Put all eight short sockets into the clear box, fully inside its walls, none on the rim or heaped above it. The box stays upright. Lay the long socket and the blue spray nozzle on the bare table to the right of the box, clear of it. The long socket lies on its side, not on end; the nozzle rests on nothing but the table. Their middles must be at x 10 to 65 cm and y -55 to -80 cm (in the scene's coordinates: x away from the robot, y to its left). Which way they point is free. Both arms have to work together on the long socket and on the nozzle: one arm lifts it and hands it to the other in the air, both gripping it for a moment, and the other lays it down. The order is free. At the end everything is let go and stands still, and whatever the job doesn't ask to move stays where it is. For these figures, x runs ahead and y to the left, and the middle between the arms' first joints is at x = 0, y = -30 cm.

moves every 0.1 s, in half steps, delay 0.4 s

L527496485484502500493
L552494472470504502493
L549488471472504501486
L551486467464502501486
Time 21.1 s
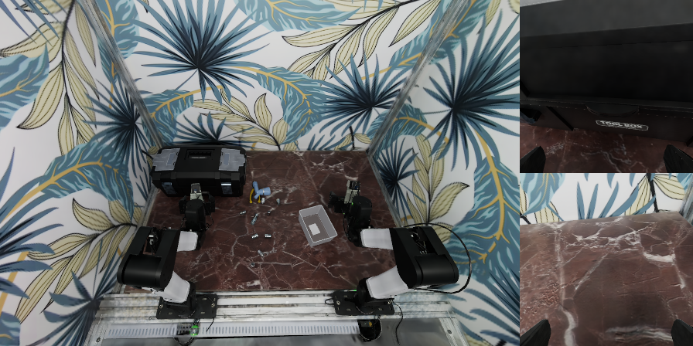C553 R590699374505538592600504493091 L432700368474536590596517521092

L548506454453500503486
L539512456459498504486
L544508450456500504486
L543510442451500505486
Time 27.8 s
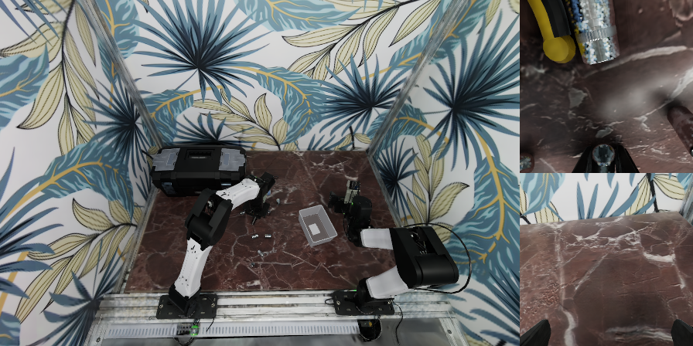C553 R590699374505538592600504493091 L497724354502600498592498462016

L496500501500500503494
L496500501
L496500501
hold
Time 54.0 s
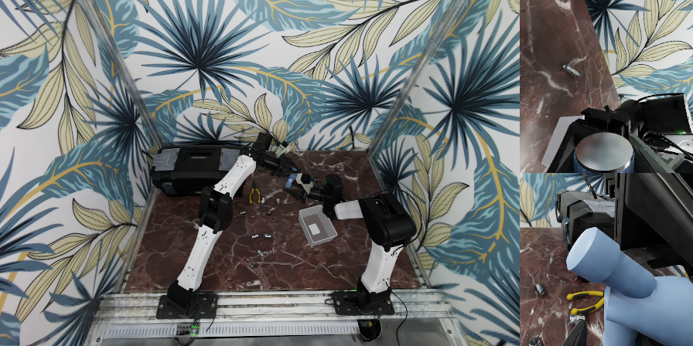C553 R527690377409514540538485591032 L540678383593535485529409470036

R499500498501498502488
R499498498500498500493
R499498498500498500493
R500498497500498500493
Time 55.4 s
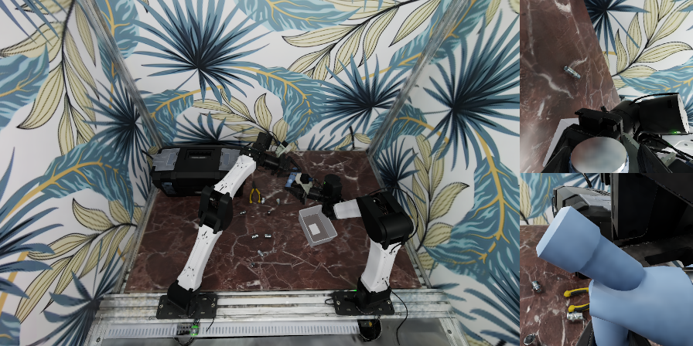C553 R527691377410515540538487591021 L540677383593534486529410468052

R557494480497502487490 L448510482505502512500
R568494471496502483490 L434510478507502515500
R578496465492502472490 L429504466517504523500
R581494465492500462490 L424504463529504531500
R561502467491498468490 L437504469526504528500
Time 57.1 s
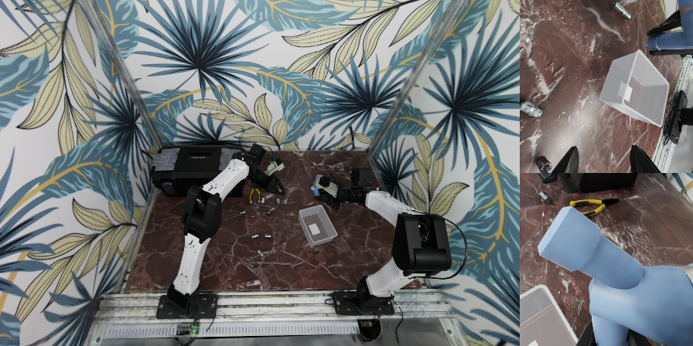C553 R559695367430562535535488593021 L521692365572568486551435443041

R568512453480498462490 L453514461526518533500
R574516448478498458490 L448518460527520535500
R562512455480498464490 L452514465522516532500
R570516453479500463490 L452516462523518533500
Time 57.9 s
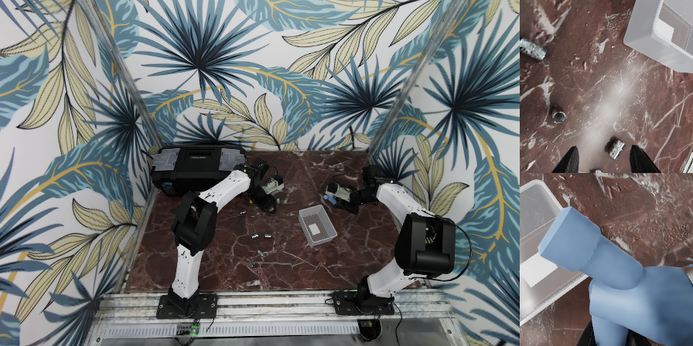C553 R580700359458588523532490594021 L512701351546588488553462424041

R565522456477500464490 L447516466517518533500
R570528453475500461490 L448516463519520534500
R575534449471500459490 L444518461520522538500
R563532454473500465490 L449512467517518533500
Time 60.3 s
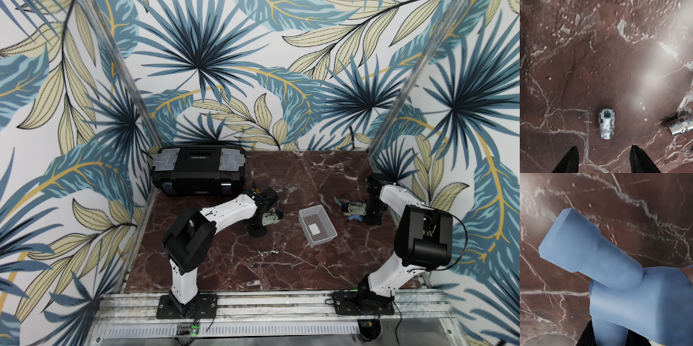C553 R616713345523597498532495595021 L495713332500600499536500407041

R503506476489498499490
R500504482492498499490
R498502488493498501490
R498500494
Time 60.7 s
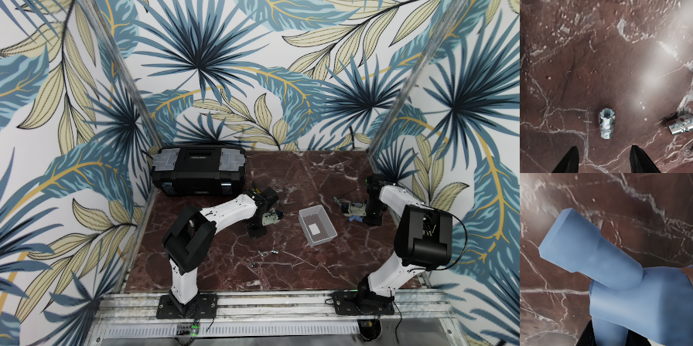C553 R617714344525597496532496595021 L495713332500600499536500407041

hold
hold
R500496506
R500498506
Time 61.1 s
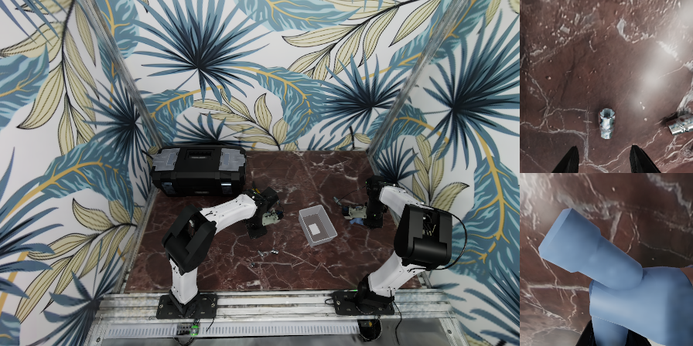C553 R617715341525596491531501595021 L495713332500600499536500407041

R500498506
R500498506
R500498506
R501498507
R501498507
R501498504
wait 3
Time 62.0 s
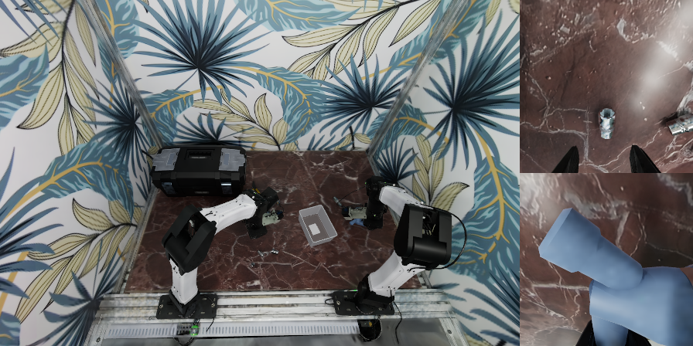C553 R617715341525596491531501595021 L495713332500600499536500407041

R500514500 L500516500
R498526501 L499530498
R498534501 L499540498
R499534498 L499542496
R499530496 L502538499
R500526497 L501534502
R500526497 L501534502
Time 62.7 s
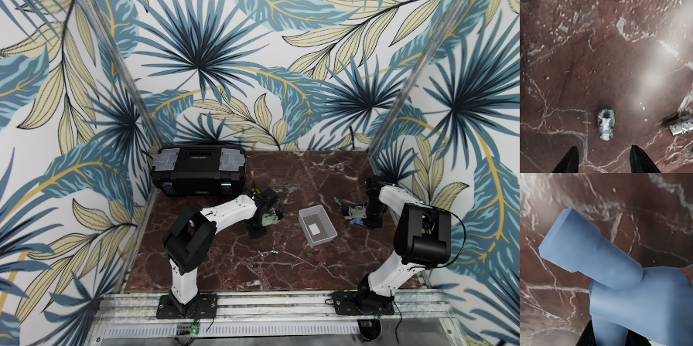C553 R618716342525596491531501595021 L495715332499600499536499407041

R499524496 L500532500
R499524496 L499532498
R499524496 L499532498
R500520494 L499526498
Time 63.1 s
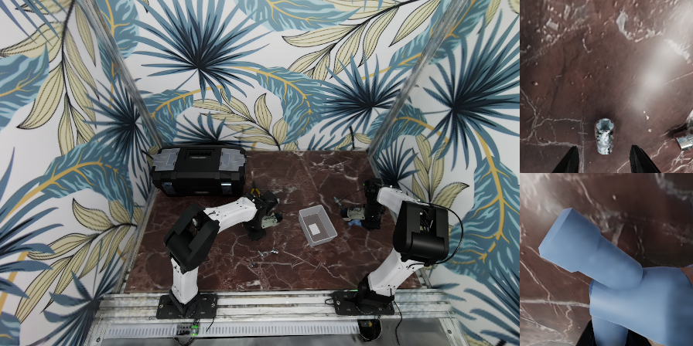C553 R618719342525596491531501595021 L494718331499600499536500407041

R499516493 L499522498
R499510493 L499518498
R499510493 L497516497
R498508491 L497516497
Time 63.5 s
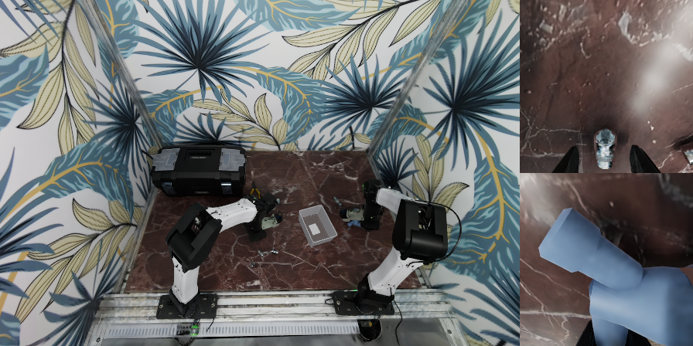C553 R618722342525596491531500595021 L495722332500600499536500407041

R498508491500500500518 L496516495497500503493
R499506493500502500518 L496512495497500503493
R500504497502502499513 L497508497497500503486
L499502498498500501486
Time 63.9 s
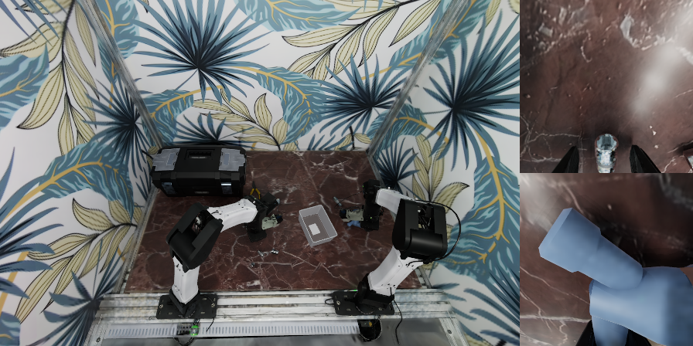C553 R618722342525596492531500595021 L495722332500600500536500407041

L500500500500500500486
L501500502500500500487
L501500502500500500489
L500500500500500500490
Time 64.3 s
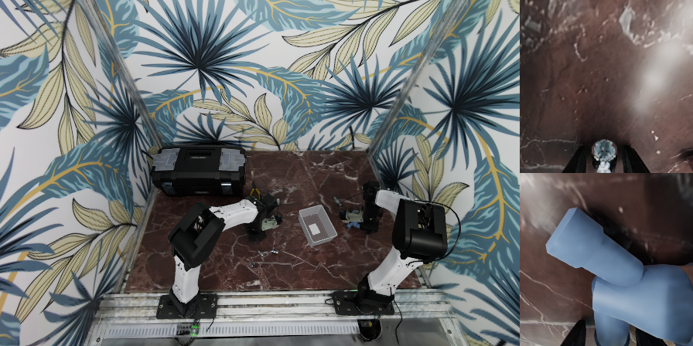C553 R618723342525596492531500595038 L495724331499600498536499407026

L500500500500500500494
L501500502500500500494
L500500500500500500494
hold
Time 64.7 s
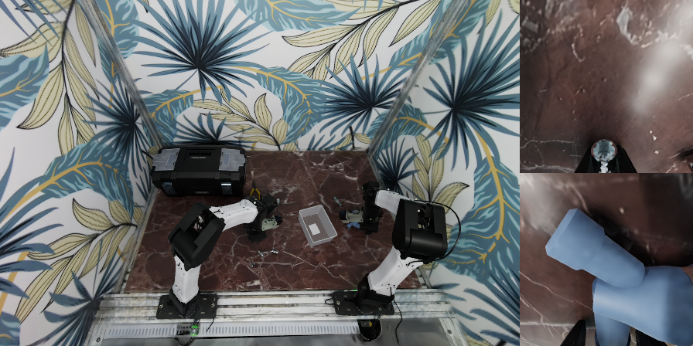C553 R618724341525596492531500595038 L495724331499600498536498407016

hold
hold
R496460501 L510456502502500499490
R491422502 L521410503503500495490
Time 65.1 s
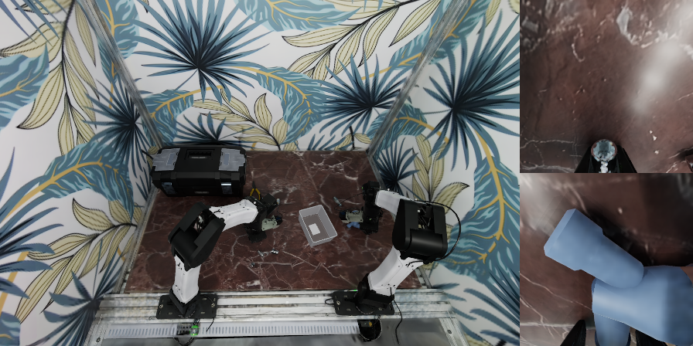C553 R618724341525596492532500595038 L495724331499600498536498407016

R489390509 L548376507507500489490
R489372518 L564356504508500485490
R489402528 L564366495507500486490
R489436533490498503500 L558388490504498489490
R489462543487498503500 L551404486501496492490
R489486528487498503500 L531434484498496494490
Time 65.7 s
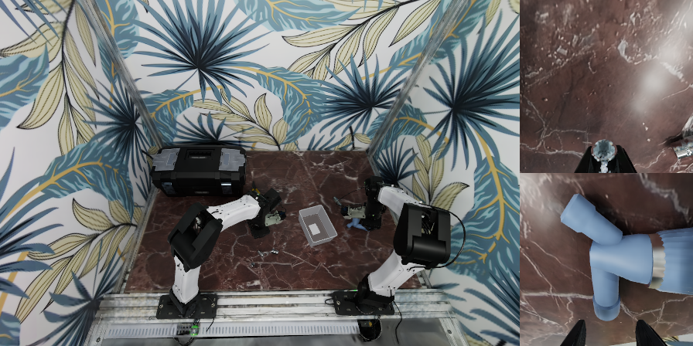C553 R617713344526596494532497595038 L500714334502600501535500406016

R490490532488498502500 L541450486496496495490
R491486539491500502500 L551464488495496497490
R493480563494500502500 L572458492496498493490
R492488546 L555464490498498491490
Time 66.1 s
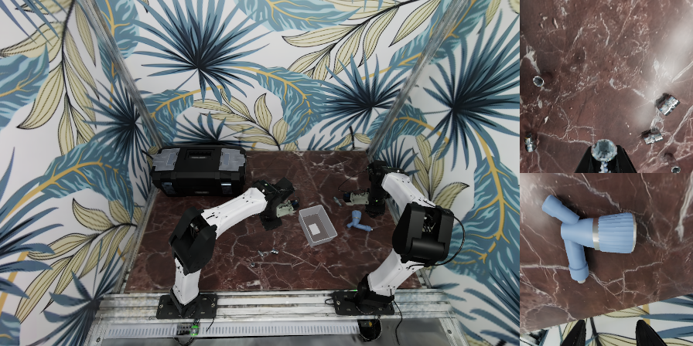C553 R617702352526597496532495595038 L511697336509599507534504406016

R491496518491498502500 L555474490498498491490
R492502494491498502500 L563482494498496491490
R493502495493498501500 L585486498499498490490
R494502500 L566488494498498491490
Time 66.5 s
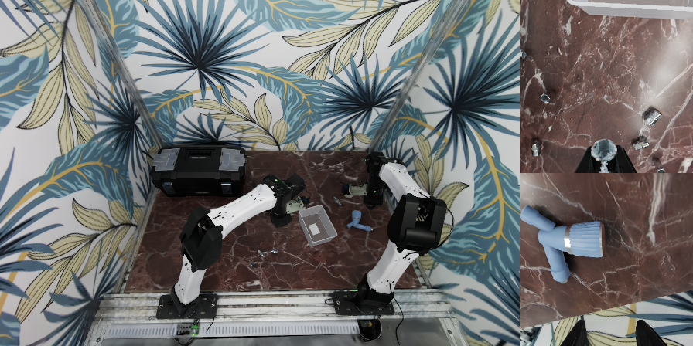C553 R617699362526597496532496595038 L521691336512599508534504406016

R493502501 L563494494499498493490
R494502502 L564500495501496492490
R497502503 L584504502502496487490
L563504497501498492490
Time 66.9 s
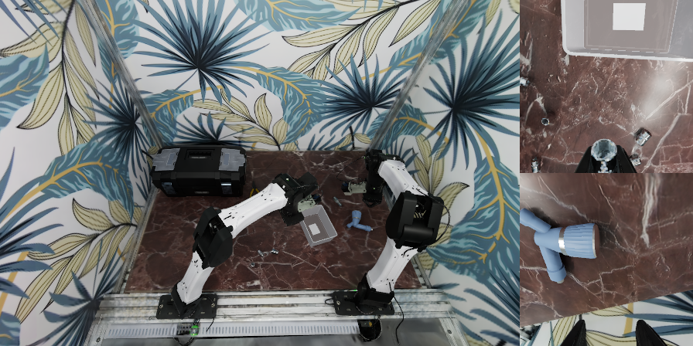C553 R616699361525597493532498595038 L530691337514599509534504406016

L561512501502498490490
L562518502502496490490
L575526505504496486490
L562520502504498489490
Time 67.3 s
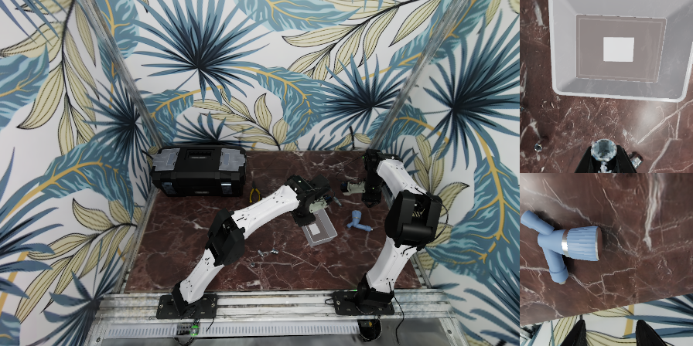C553 R616699361525596492531500595038 L541693338517598510534504406016

L558528503505498488490
L562530508507498484490
L571536513509498482490
L566548510507498484490
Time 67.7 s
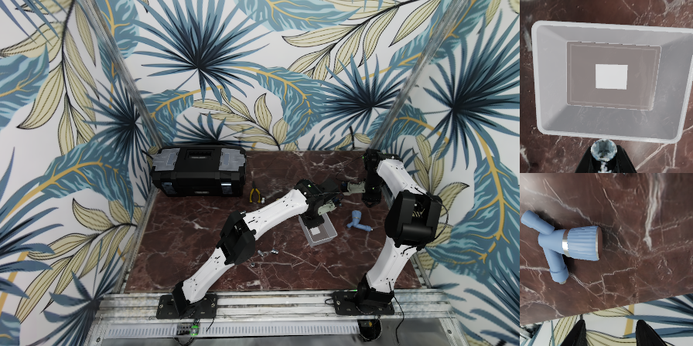C553 R616699361525596492531500595038 L550699338519598511534503406016

L555550506507498486490
L542536506508498485490
L535518507508498485490
L531512508507498486490
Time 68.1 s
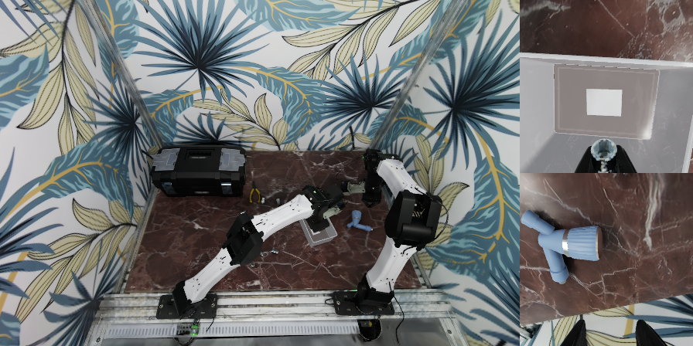C553 R616699361525596492531500595038 L557706338523597512534503406016

L529502509508498485490
L526502506507498486490
L521504503505498490490
L522490505507498489490
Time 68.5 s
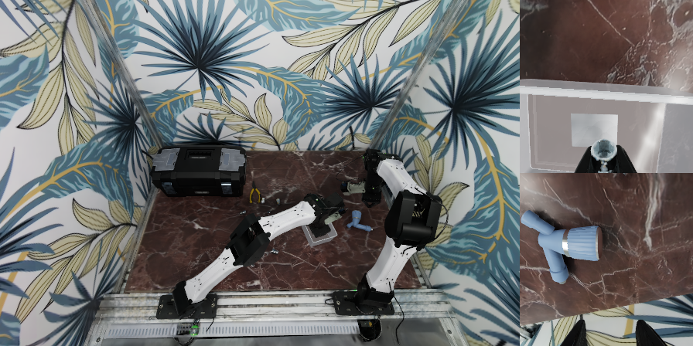C553 R616699361525596492531500595038 L560716338524596513534504406016

L522490505507498489490
L517498501505498490490
L514500501505498490490
L515494503505498490490
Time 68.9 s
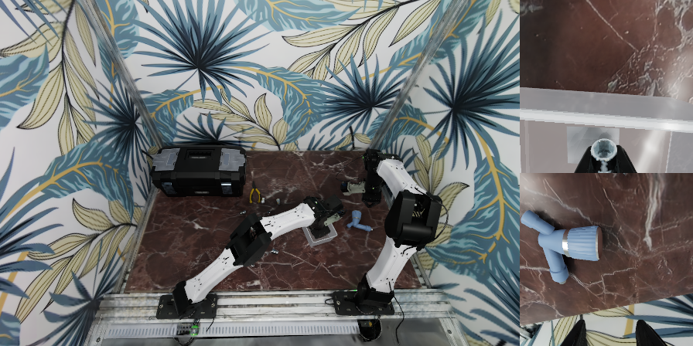C553 R616699361525596492531500595038 L562719339527595514535504406016

L518480503505498490490
L515480503503500492490
L514480501503500492514
L514480501503500492512
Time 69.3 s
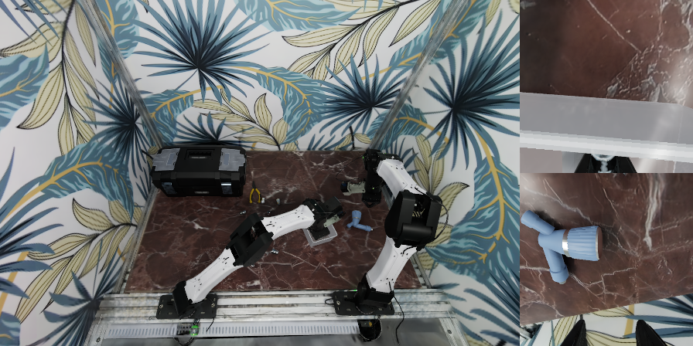C553 R616699361525596492531500595038 L562722339527595514535504406016

L514480501503500492510
L510480499502500493500
L510480499
L506480500
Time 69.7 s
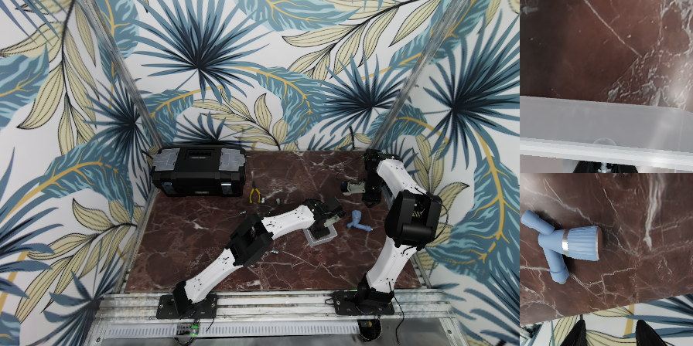C553 R616699361525596492531500595038 L563722339528595515535504407022

L506480500
L504480502
L503482500
L501488502
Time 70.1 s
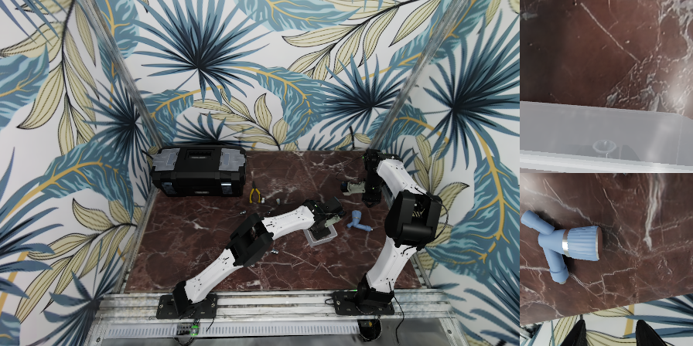C553 R616699361525596492531500595038 L564722339530594516535505407027

L500494500
hold
L499506498
L499504498
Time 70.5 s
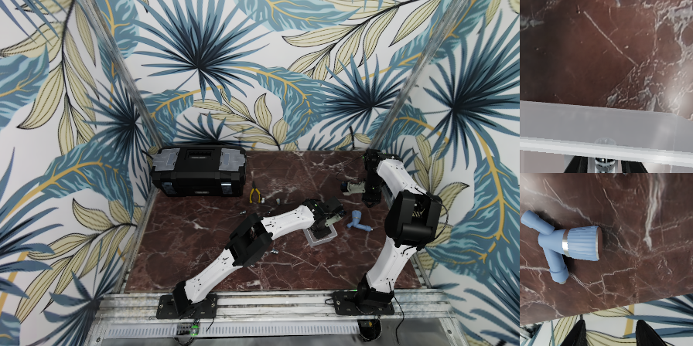C553 R616699361525596492531500595038 L564720340531594516536505407027

L499504498
L499504498
L499504498
L499504498
L500504500
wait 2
R484490500 L500474500
R469482500 L498444501
R455472499 L500414500
R459476492 L497424500
R460474487 L485430492
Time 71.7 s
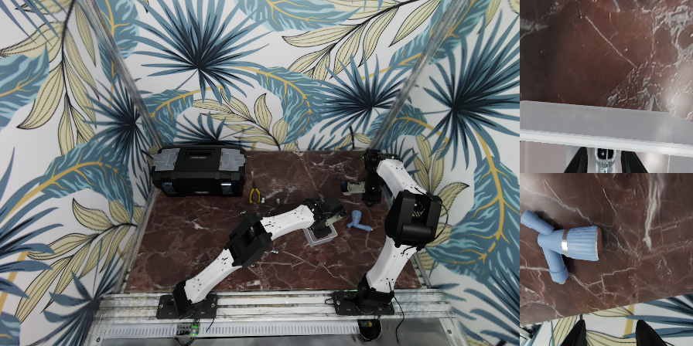C553 R616699361525596492531500595038 L564719340531594517536505407027

R459470483496504501500 L474436485497500508500
R451462486 L473422484497500508500
R461468486 L478436487497500505500
R479478484 L454462476498506513512
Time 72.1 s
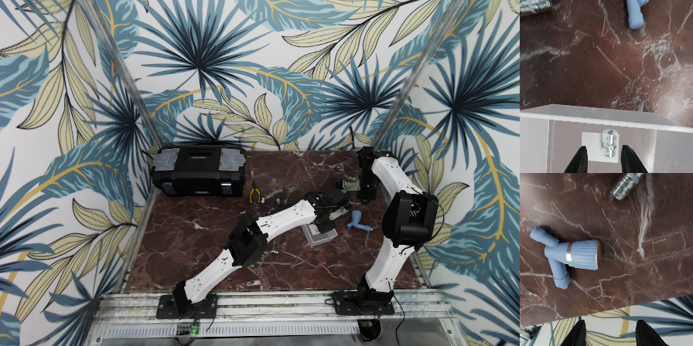C553 R610697363525597494530498595038 L566707341534592519536505407027

R493488482494504500500 L424500463494512524512
R497490484 L406500454495518528507
R497490487 L436478471500518516500
R497492490 L441474477502520512500
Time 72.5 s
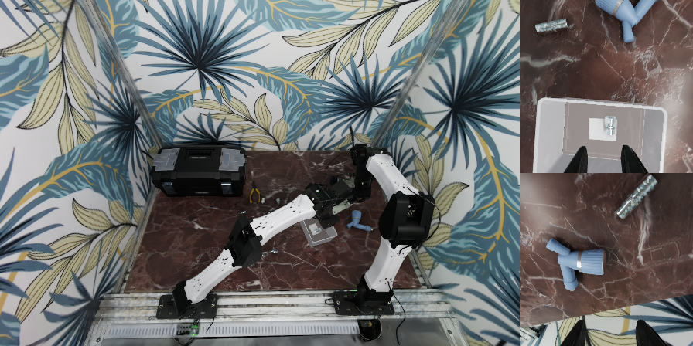C553 R604693363526596494530498595038 L565694340535592519536506407033

R498492491 L433490473502524514500
R498494494 L414506463500526521500
R497496497 L435502476500522516500
R499496498 L442504481502524512500
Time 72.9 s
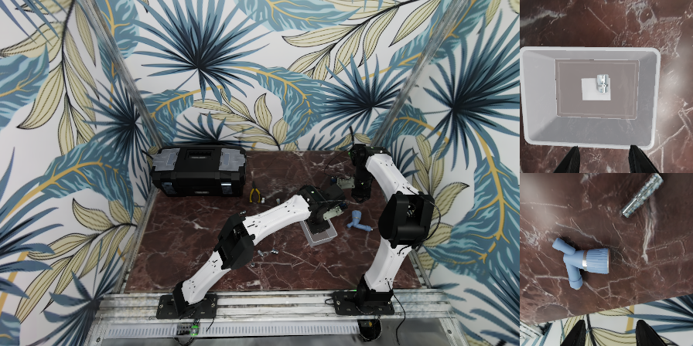C553 R604692362526596492531500595038 L553694333526596514530506405039

R500496500 L439516481500526513500
R500496500 L423532471497528518500
R500496500 L445522481499522511500
R500496500 L450528485499522511500
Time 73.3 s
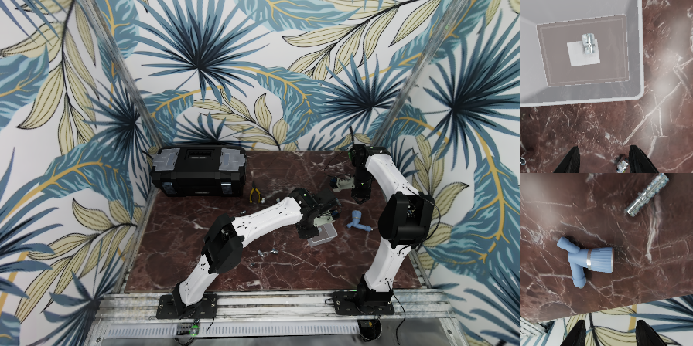C553 R603692361526596491531501595038 L542694327519598510518506402039

R500496500 L450538487499524511500
R500496500 L442550484498526513500
L451542489499522511500
L461534494499520508500
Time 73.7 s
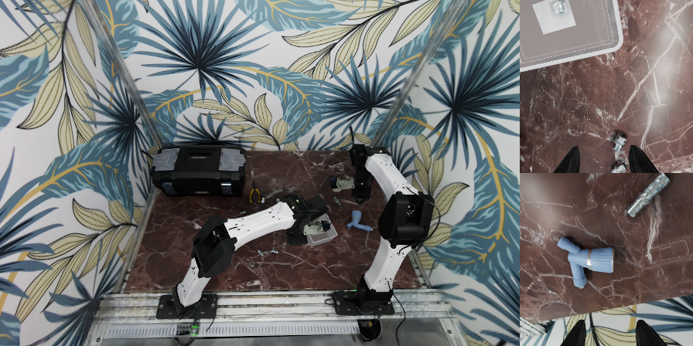C553 R603692361526596491531501595038 L532699321511599505506505400039

L470526499500518506500
L469526498498518507500
L470524499498516507500
L473520499498512507500
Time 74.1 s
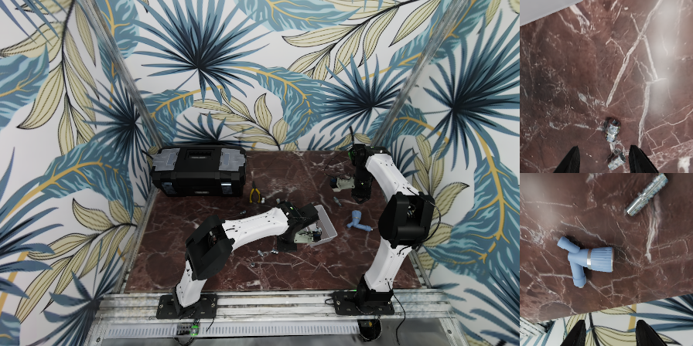C553 R603692361526596491531500595038 L524706317505600502495502400039

L476514499498510504500
L479512500498510504500
L480510501498508504500
L480512501498508504500
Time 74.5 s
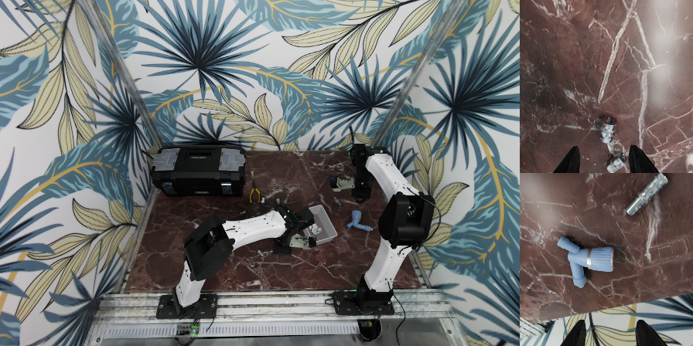C553 R603692361526596491531500595038 L520710316502600500489501401039

L479512500500508506500
L479510500498506504500
L484504503498504504500
L488500505
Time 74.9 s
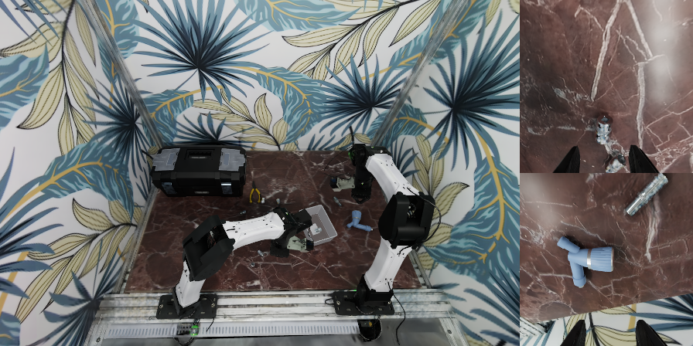C553 R603692361526596491531500595038 L518712315501600500485500401039

L488498505
L490498503
L491498505
L491498505
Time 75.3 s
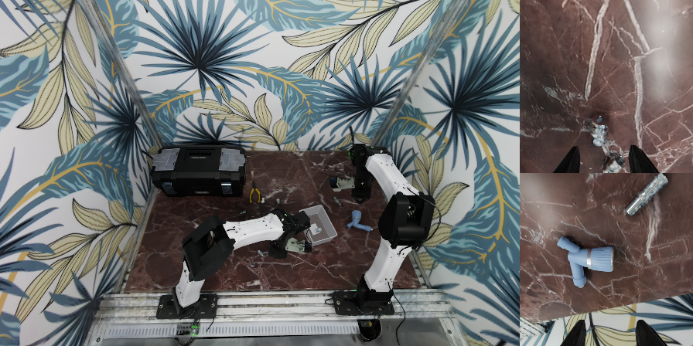C553 R603692361526596491531500595038 L517714314500600499483499401039

L494498502
L496498501
hold
hold
